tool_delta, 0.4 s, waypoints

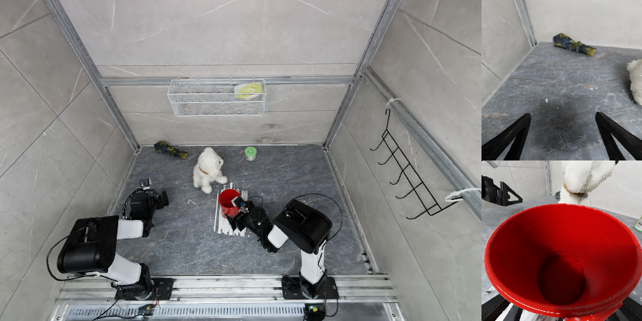R -35 839 421, -66 34 68, 71 -1 70, 89. L -409 821 495, -17 45 87, 98 0 19, 94. Camera 891, 0 76 65, 100 1 0

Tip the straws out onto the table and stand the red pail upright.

R448538463500485500459
